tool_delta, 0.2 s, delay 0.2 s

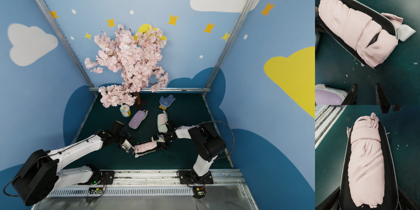R 1 776 252, -77 60 -22, -25 3 97, 80. L -171 742 259, 51 85 16, -59 48 -65, 26. Camera 803, 1 78 63, 100 -2 0

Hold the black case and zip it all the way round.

R491501502499493499460 L499487504499506527502
